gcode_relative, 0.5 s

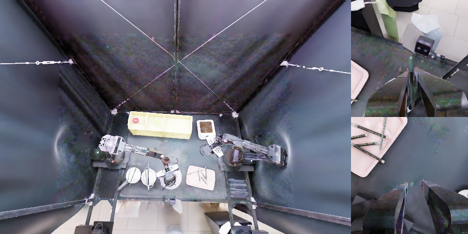R 11 -242 217, -18 31 -93, 86 51 0, 16. L -194 9 167, -73 -32 -60, -41 91 2, 5. Camera -216 3 1248, 44 -1 -90, 2 -100 2

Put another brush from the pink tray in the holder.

T1 G91 G1 X0.0 Y0.0 Z0.0 A0.0 B0.0 C0.0 S16.5
T2 G91 G1 X3.6 Y2.1 Z-14.2 A-0.1 B0.0 C-0.2 S0.0
